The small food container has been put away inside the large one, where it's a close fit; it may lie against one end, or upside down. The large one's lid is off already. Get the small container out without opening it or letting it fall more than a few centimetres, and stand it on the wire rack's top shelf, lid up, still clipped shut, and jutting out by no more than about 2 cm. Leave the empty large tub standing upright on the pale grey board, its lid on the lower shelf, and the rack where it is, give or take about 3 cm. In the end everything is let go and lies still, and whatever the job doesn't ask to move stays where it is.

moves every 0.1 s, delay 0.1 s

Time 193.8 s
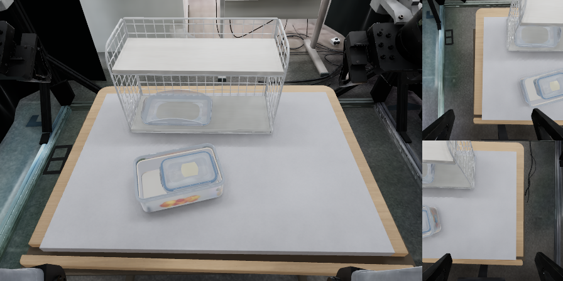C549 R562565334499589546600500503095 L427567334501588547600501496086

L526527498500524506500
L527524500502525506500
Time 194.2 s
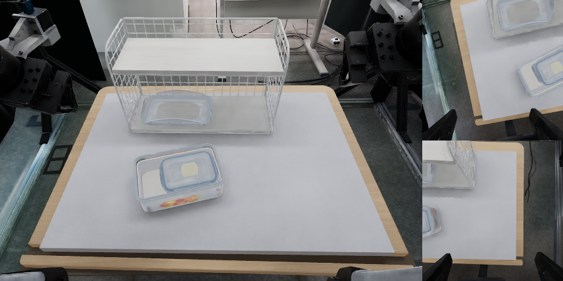C549 R562565334499589546600500503095 L435578332507590542596506472086

L528525501502526505500
L527525501502526505500
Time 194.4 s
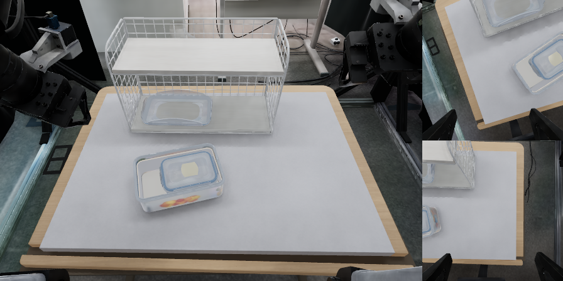C549 R562565334499589546600500503095 L440583332510591539591508460086

L527525501502526505500
L528525501502526505500
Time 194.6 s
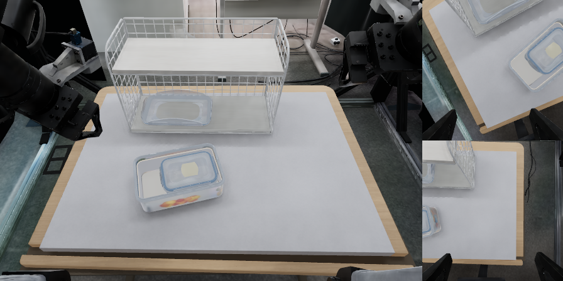C549 R562565334499589546600500503095 L444588332512592537585509449086

L528526500501526504500
L528526501501526504500
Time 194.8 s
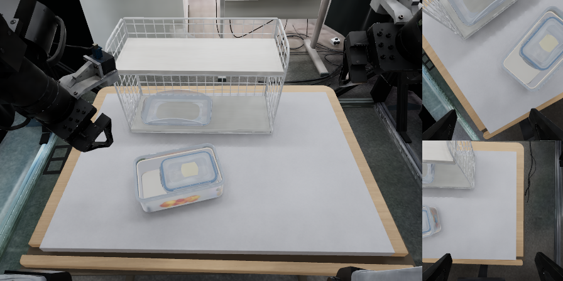C549 R562565334499589546600500503095 L448593331514593534578511438086

L528528501500526504500
L528530501499526504500
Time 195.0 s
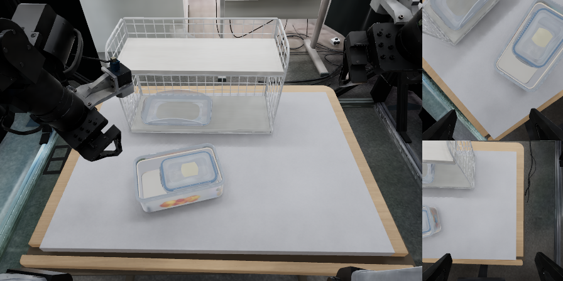C549 R562565334499589546600500503095 L452598331516594532569513429086

L528531500499526505500
L520520501500519503500
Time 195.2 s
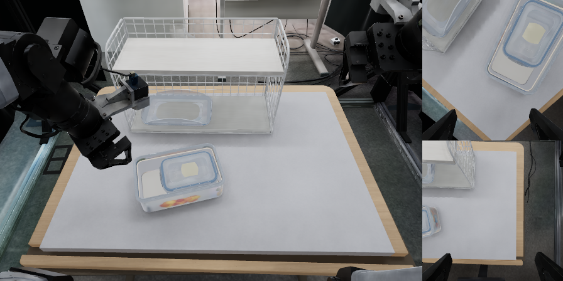C549 R562565334499589546600500503095 L456603331517595527559513420086

L518518501501517502500
L516517501501516502500
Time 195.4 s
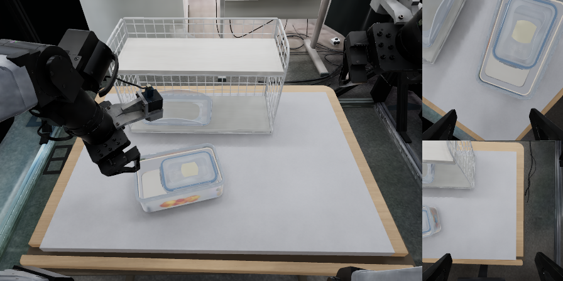C549 R562565334499589546600500503095 L459606331518595526552514415086

L517520499499516503500
L513515498499513502500
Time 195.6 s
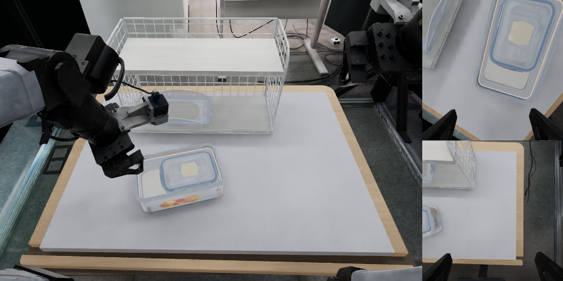C549 R562565334499589546600500503095 L461608331518595525547514413086

L510512499499510502500
L508510499499509501500
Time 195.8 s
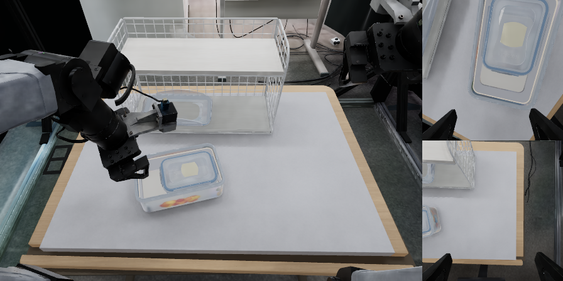C549 R562565334499589546600500503095 L463611331519595523540514410086

L509511498499509502500
L508512497498509502500
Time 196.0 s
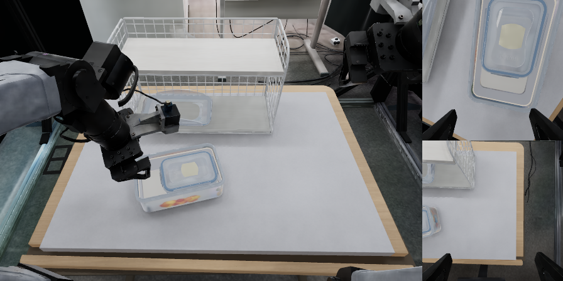C549 R562565334499589546600500503095 L464612331519596523538514408086

L507510496498508502500
L507510497498507501500
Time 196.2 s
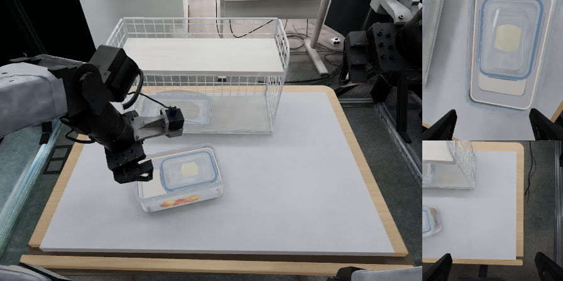C549 R562565334499589546600500503095 L466613331519596521533514407086

L506510496498507501500
L506510496498507501500
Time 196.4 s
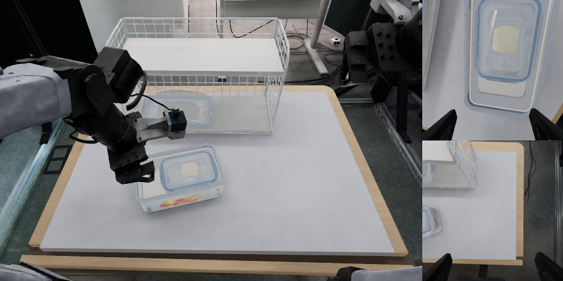C549 R562565334499589546600500503095 L466614331519596521531514406086

L504507496499505501500
L503505496499504501500
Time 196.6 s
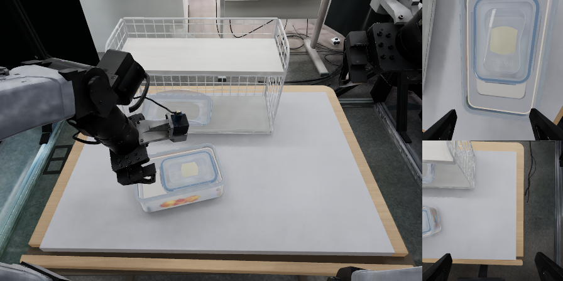C549 R562565334499589546600500503095 L467615331519596520528514405085

L502504496499503501500
L501503497
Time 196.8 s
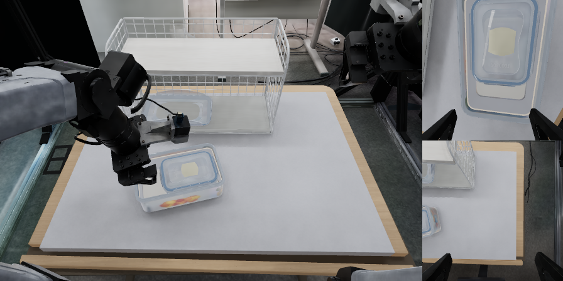C549 R562565334499589546600500503095 L467616331519596520528514405085

L500503497
L500503496
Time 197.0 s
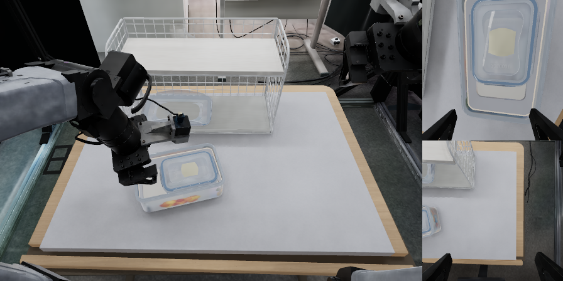C549 R562565334499589546600500503095 L468616331519596520527515405085

L500503496
L500502497
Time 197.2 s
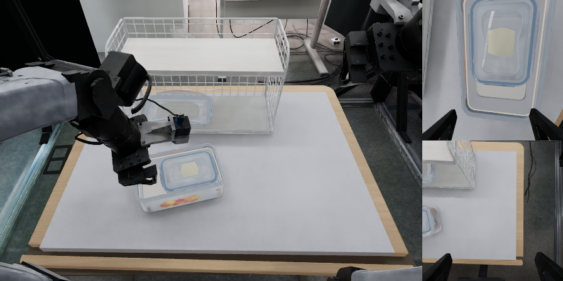C549 R562565334499589546600500503095 L468616331519596520526515405085

L500501498
L500501498
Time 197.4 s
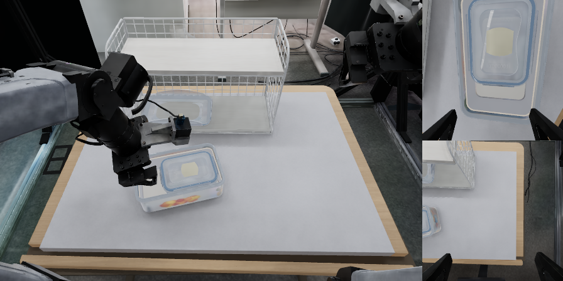C549 R562565334499589546600500503095 L468616331519596520526514404085

hold
hold
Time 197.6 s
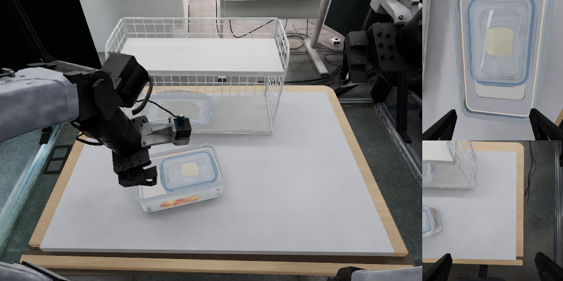C549 R562565334499589546600500503095 L468616331519596519526514404085

hold
L503507500496500501500
L507514501494500502500
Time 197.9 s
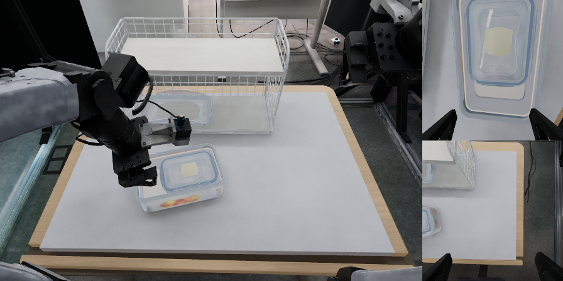C549 R562565334499589546600500503095 L468617330519597518525513404085

L507517502493500502500
L505513505494499501500
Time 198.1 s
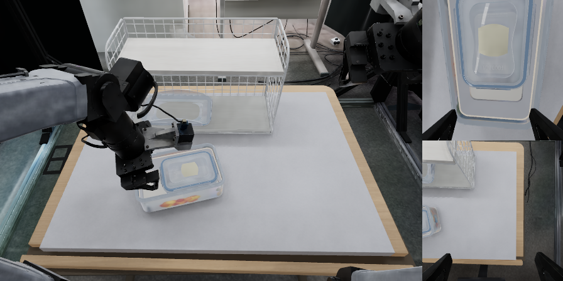C549 R562565334499589546600500503095 L468620329517598513524509403085

L503506507497498500500
L503504509498498500500
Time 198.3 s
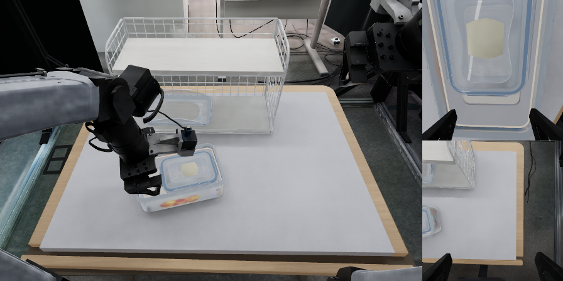C549 R562565334499589546600500503095 L469624329515599508523504403085

L504504508498498500500
L503505508498498500500
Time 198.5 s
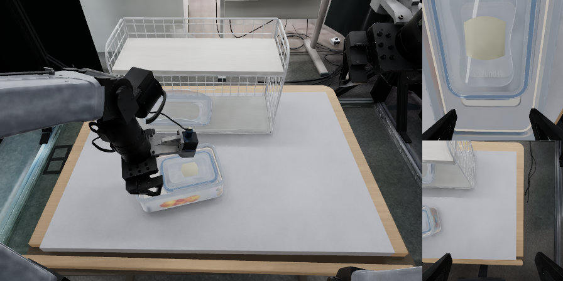C549 R562565334499589546600500503095 L469626329514599506523502403085

L503505508498498500500
L503504508499498500500
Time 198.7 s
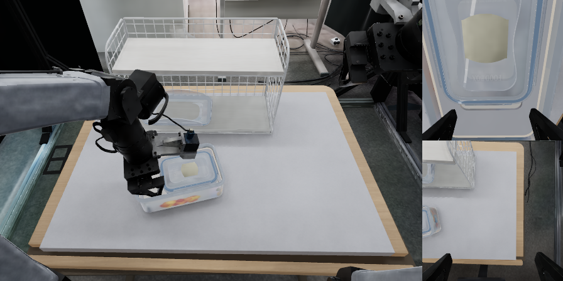C549 R562565334499589546600500503095 L469628329513599503523500403085

L504502508
L504500508
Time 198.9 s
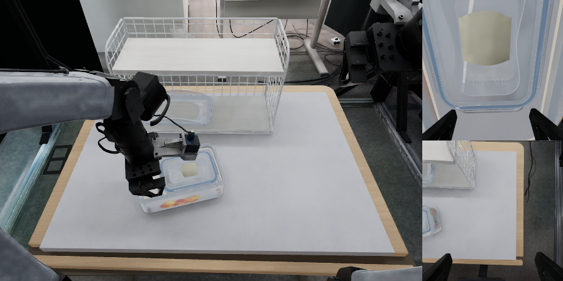C549 R562565334499589546600500503095 L469629329512599502523499403085

L507498509502498495500
L509497509503498491500
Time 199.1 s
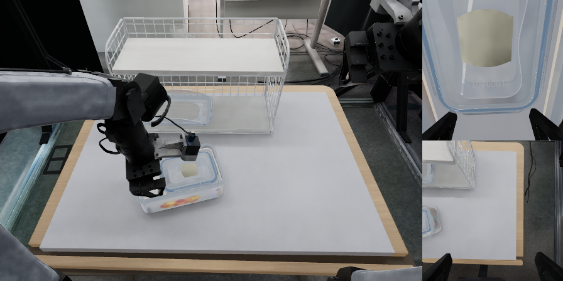C549 R562565334499589546600500503095 L469629329512599502523499403085

L511497509504498487500
L513498507504499485500
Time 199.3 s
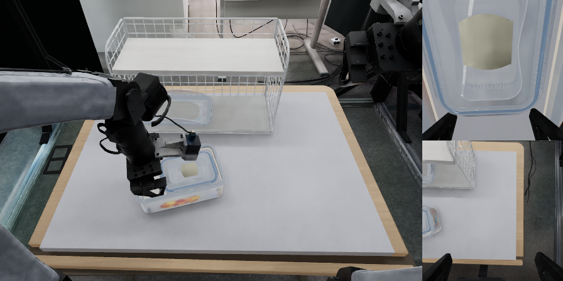C549 R562565334499589546600500503095 L470630330515599502523499403085

L512497507504499484500
L513493508506499483500
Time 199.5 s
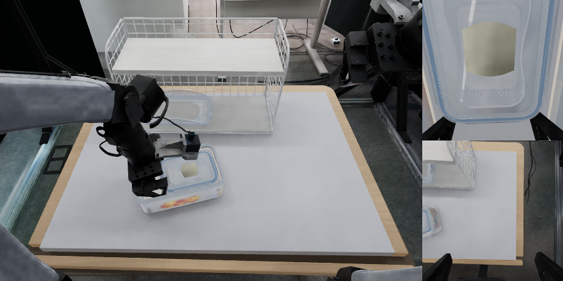C549 R562565334499589546600500503095 L471631330521598503524498403085

L512493506504500486500
L511494506504500489500
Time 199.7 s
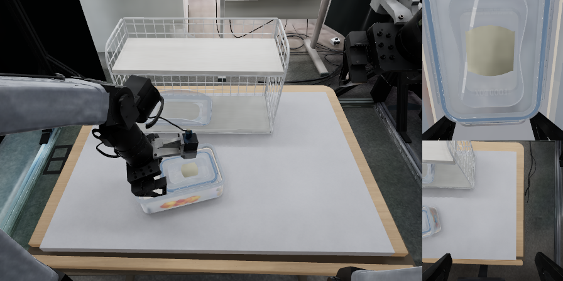C549 R562565334499589546600500503095 L471630330526596505525498403085

L510495505503500492500
L508495505502500493500
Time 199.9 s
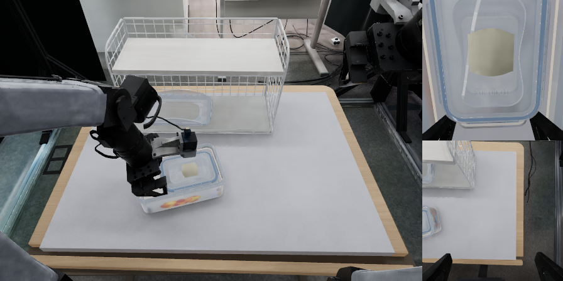C549 R562565334499589546600500503095 L472630331527596505524498403085

L508495505502500493500
L508495504502500494500
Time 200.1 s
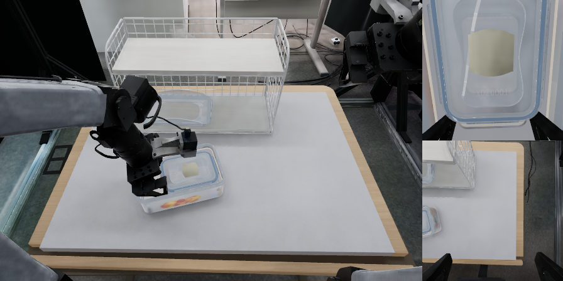C549 R562565334499589546600500503095 L472630331529596505524498403085

L506496504502500495500
L503496503502500497500
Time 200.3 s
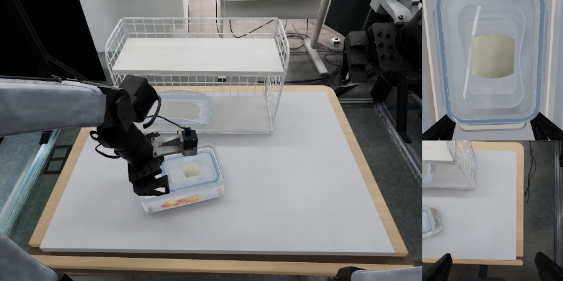C549 R562565334499589546600500503095 L473630331531595506524498403085

L502497502
L500497501
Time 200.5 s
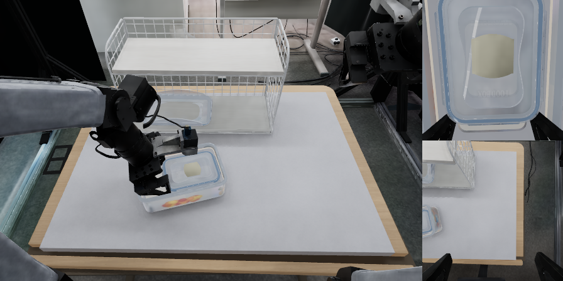C549 R562565334499589546600500503095 L474630331533594506524498403085

L500497501
L499498501
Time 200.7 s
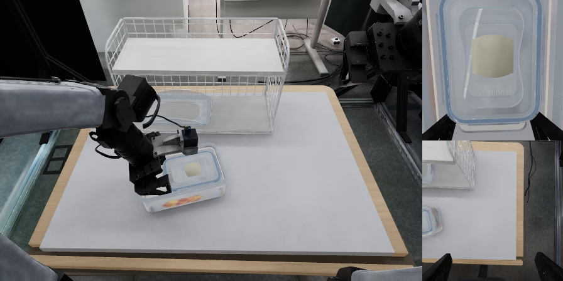C549 R562565334499589546600500503095 L474630331533594507524499403085

L499499501
hold
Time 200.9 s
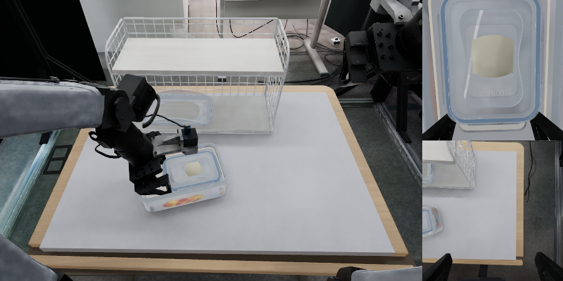C549 R562565334499589546600500503095 L474629332533594507524499403085

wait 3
L499500500500500501495
L499499501500500501495
L499499501500500501495
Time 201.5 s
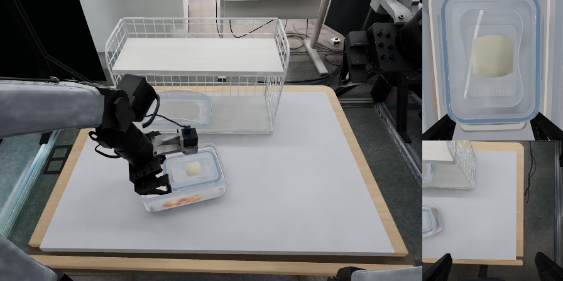C549 R562565334499589546600500503095 L474629332533594507524499403084

L499500501500500501506
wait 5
L498491500
L497482500
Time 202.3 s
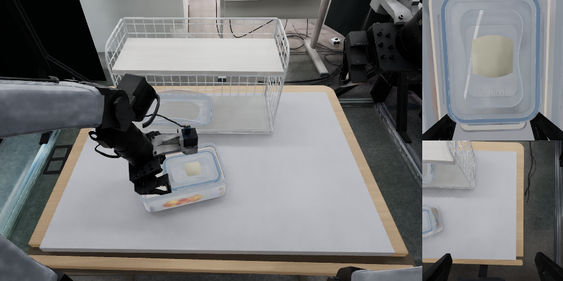C549 R562565334499589546600500503095 L474629332533594507524499403084

L497464499
L497449499
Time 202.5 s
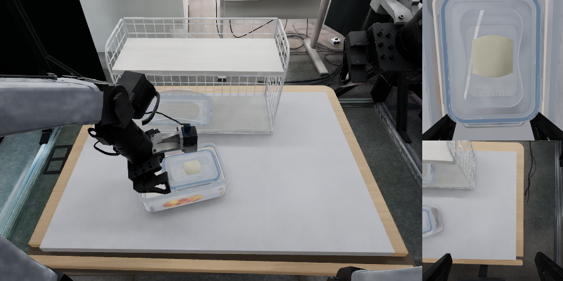C549 R562565334499589546600500503095 L474625332532594507524499403084

L496442496500498499500
L494444493498497499500
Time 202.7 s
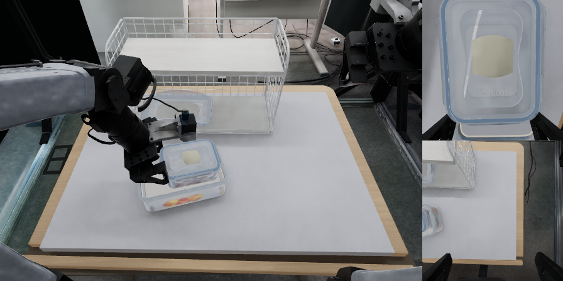C549 R562565334499589546600500503095 L474615334533594511524503403084

L492459488497489499500
L493472487496482498500
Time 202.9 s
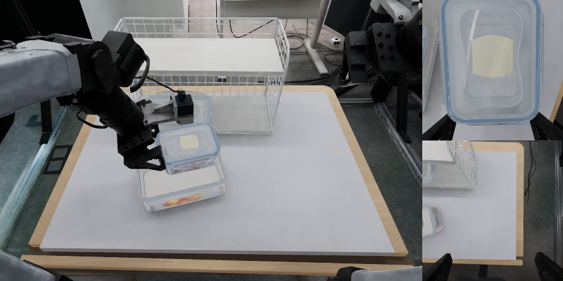C549 R562565334499589546600500503095 L473606334533593513526504404084

L493479488497476497500
L494479493499472497500
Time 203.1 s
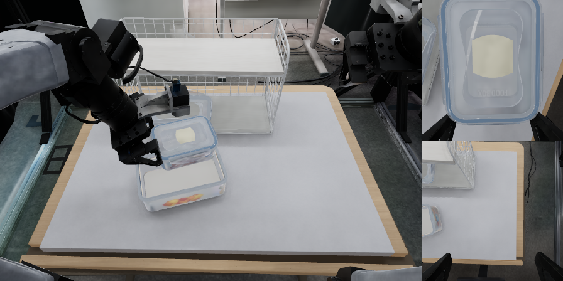C549 R562565334499589546600500503095 L472602332533593516535503406084

L495478497500471496500
L496477500501470496500
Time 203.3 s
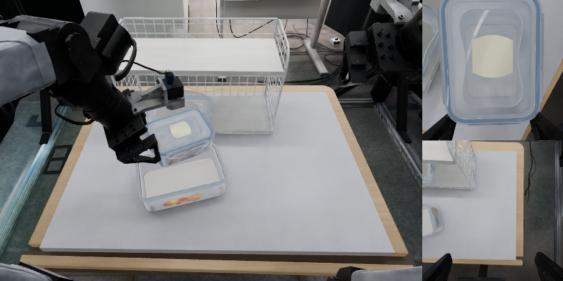C549 R562565334499589546600500503095 L470598332531593521548504412084

L497474504501470496500
L497470508502470496500
